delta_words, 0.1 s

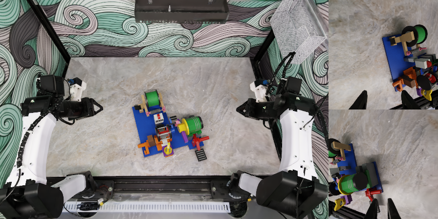R 307 667 362, -41 80 43, 89 45 1, 15. L -265 668 360, 41 81 42, 89 -45 0, 48. Camera 890, 1 88 48, 100 -1 0

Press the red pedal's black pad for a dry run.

R open 42 L right 0 tipaway 0 open 41
